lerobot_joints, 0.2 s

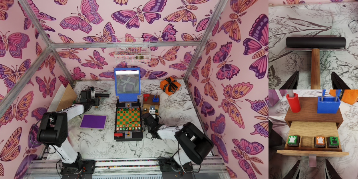R joints 38 88 27 14 35 29, 321 -178 51, 80 -11 -59, -12 -99 1, 40. L joints -5 103 58 0 -1 0, 462 269 73, 70 -5 -71, -7 -100 0, 57. Camera -93 -46 888, 63 -1 -78, -2 -100 -1
{"right_j1.pos": 37.8, "right_j2.pos": 88.0, "right_j3.pos": 27.4, "right_j4.pos": 14.3, "right_j5.pos": 35.1, "right_j6.pos": 28.7, "right_grip.pos": 43, "left_j1.pos": -4.9, "left_j2.pos": 103.3, "left_j3.pos": 57.6, "left_j4.pos": 0.2, "left_j5.pos": -1.1, "left_j6.pos": -0.4, "left_grip.pos": 62}

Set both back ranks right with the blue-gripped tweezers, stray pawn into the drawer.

{"right_j1.pos": 29.7, "right_j2.pos": 85.1, "right_j3.pos": 39.7, "right_j4.pos": -10.5, "right_j5.pos": 24.6, "right_j6.pos": 27.9, "right_grip.pos": 51, "left_j1.pos": -4.9, "left_j2.pos": 103.3, "left_j3.pos": 57.6, "left_j4.pos": 0.2, "left_j5.pos": -1.1, "left_j6.pos": -0.4, "left_grip.pos": 62}
